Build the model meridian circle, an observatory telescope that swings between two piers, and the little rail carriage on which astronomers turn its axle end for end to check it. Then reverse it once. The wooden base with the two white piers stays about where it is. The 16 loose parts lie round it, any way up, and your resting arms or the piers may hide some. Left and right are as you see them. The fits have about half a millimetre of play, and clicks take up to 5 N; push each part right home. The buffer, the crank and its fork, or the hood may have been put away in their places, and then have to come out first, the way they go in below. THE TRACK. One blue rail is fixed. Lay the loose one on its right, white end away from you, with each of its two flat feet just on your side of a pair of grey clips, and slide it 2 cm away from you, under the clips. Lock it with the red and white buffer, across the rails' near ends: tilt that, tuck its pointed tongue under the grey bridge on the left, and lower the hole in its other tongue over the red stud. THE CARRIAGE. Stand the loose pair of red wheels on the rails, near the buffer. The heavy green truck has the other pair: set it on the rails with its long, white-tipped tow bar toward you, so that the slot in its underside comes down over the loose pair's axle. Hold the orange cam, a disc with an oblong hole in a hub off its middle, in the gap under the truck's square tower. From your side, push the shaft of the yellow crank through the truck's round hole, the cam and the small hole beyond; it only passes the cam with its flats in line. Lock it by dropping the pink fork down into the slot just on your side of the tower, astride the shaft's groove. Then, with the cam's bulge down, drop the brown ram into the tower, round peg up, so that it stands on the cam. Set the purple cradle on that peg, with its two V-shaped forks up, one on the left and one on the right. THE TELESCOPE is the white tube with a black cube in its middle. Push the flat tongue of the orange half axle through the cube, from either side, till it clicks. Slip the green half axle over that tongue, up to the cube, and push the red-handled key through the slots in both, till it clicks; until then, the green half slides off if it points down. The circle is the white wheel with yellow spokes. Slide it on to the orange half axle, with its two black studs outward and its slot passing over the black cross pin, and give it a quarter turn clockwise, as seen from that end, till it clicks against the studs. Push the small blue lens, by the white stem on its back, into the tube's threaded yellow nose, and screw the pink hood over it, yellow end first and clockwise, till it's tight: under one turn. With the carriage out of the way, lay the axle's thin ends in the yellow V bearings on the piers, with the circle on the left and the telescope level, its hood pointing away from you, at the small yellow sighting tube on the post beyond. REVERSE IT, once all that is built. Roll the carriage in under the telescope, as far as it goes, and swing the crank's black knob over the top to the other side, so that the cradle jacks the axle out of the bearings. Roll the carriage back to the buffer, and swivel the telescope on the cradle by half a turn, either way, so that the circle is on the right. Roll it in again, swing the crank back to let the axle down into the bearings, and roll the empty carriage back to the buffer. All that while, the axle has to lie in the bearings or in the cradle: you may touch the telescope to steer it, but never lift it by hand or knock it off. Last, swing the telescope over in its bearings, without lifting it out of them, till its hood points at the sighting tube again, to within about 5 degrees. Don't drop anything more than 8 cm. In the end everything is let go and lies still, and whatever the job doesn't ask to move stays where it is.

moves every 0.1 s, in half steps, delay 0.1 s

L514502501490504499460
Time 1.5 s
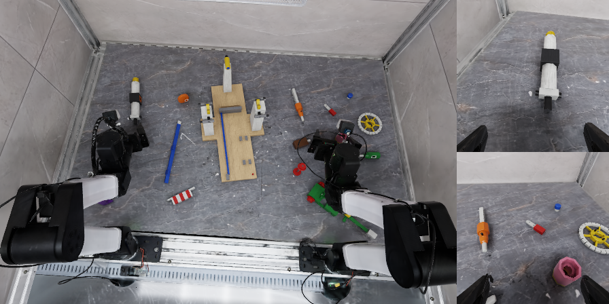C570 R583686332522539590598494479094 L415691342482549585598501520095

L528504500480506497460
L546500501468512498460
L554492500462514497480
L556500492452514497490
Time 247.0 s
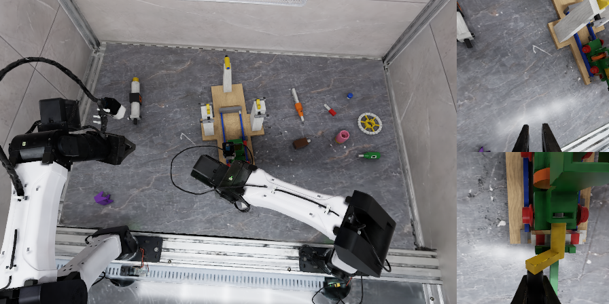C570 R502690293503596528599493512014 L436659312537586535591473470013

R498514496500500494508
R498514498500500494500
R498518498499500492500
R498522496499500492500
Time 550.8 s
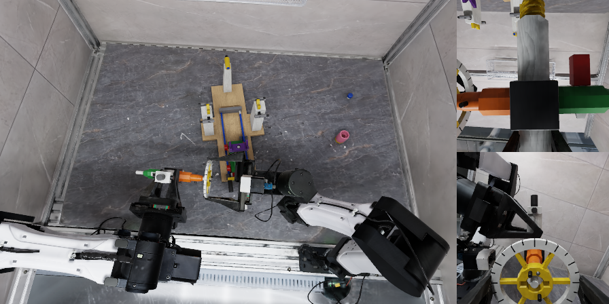C570 R487640283403476500507469595085 L466637286512516598401503512026

R488502503
R488502501
R490500501
R488500499
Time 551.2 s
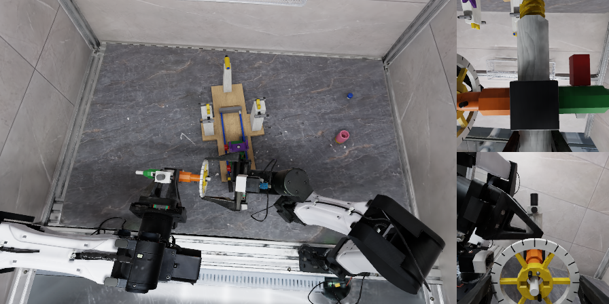C570 R485641283403476500508469595085 L466637286512516598401503512026

R488502501
R488502501
R488502501
R492500501
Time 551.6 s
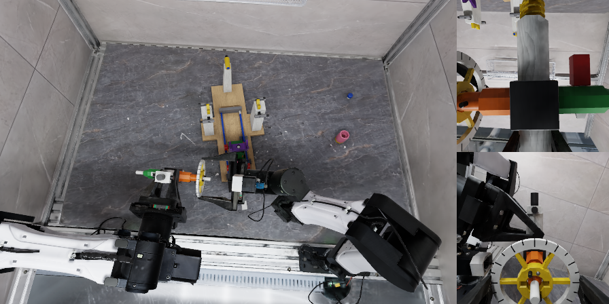C570 R483641283403476500508469595085 L466637286512516598401503512026

R496500498
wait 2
R496500498
R494500498
R492500501
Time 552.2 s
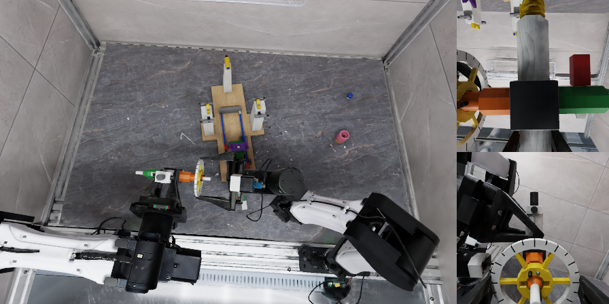C570 R482641284403476500508469595085 L466637286512516598401503512026

R490500501500498502490
R492500501
R496500498
hold
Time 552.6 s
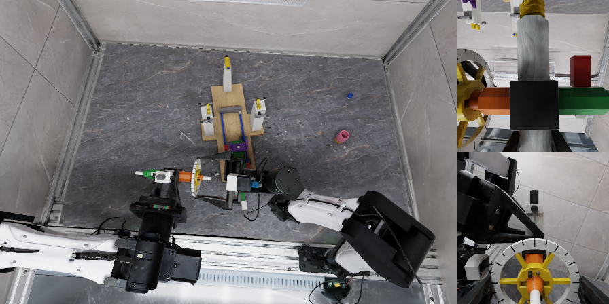C570 R480641284403476500507469595085 L466637286512516598401503512026

R502498498
R502498498
R502498498
R502498498
hold
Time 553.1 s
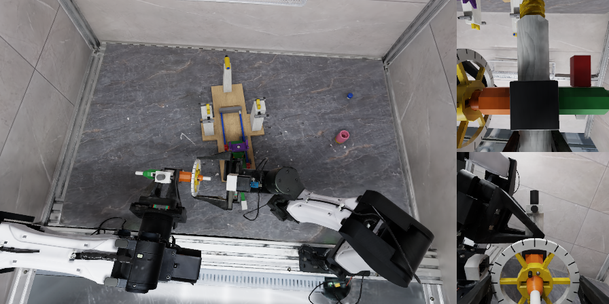C570 R480641284403476499507469595085 L466637286512516598401503512026

hold
hold
hold
R496500498
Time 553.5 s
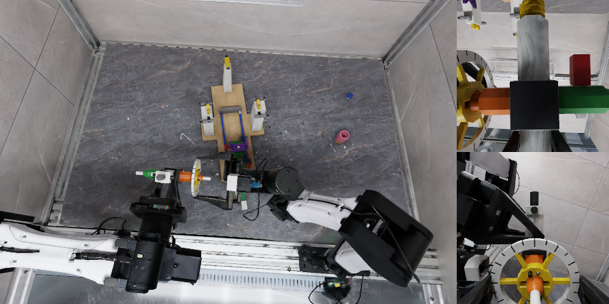C570 R480641284403475499507469595085 L466637286512516598401503512026

R492502501
R490502501500498498490
R486500501
R488500501
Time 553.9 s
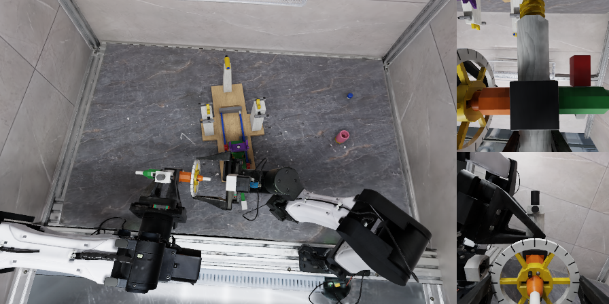C570 R480641284403475499507469595085 L466637286512516598401503512026

R488502501
R488502503
R488502503
R490502503
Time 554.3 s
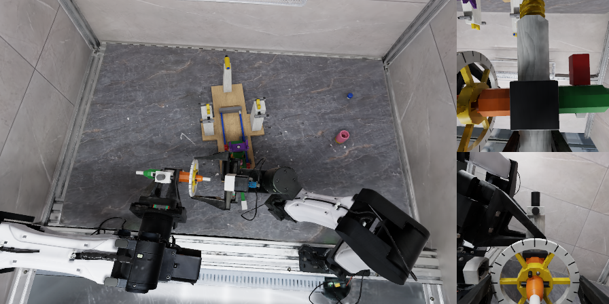C570 R479641284403475498507469595085 L466637286512516598401503512026

R492502503
R494502502
R494502502
R494502502
R494502502
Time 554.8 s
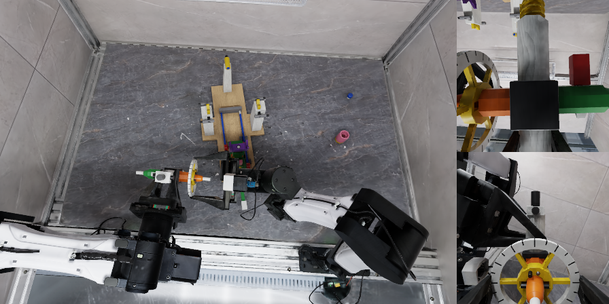C570 R478641284403475498506469595085 L466637286512516598401503512026

R496502500
hold
hold
hold
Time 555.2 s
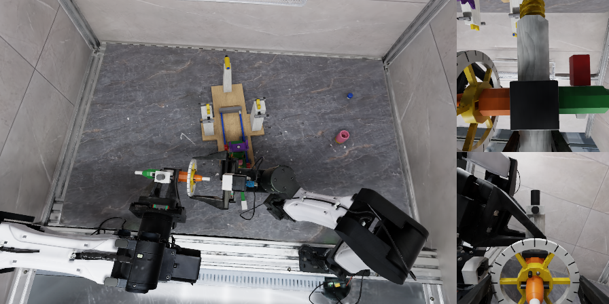C570 R478641284403475498506469595085 L466637286512516598401502512026

R498500500484502503490
R498500498470502504490
R500500498456502507490
R504500498450502507490
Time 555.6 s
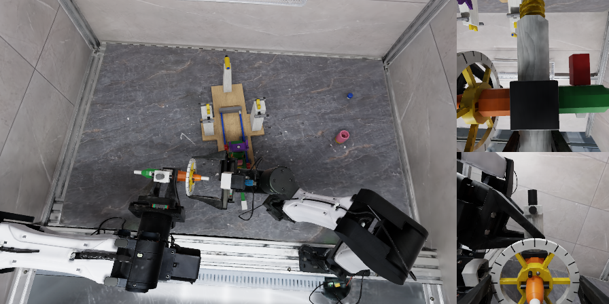C570 R477641284403475501508475597085 L465637286511516598401501511026

R506502498446502508490 L506502498
R506502498444502508490 L506502498
R508500497442500506490 L508502497
R508500497442500506490 L508502497500500494490
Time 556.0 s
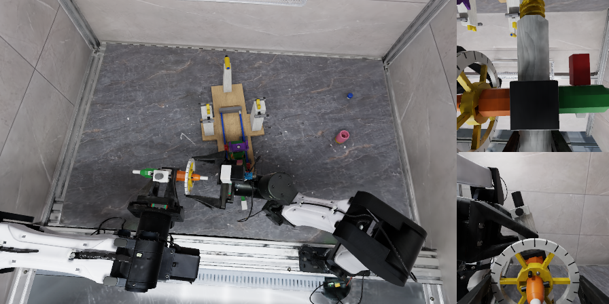C570 R477641284404473509509498600085 L465636287511516598401500511026

R508500497442500506490 L508502497500500494490
R508500497442500506490 L508502497500500494490
R508502497442500506490 L506500498
R508502497442500506490 L504500500
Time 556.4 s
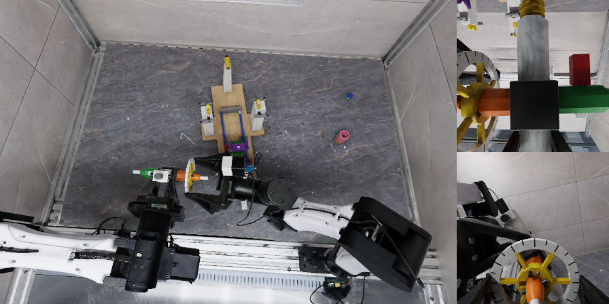C570 R477641285405474517510524597085 L465636287511516598401501511026

R508502495442500506490 L504500500
R506500496442500506490 L506500498
R506500498442500508490 L508502497
R506500498444500508490 L506500498
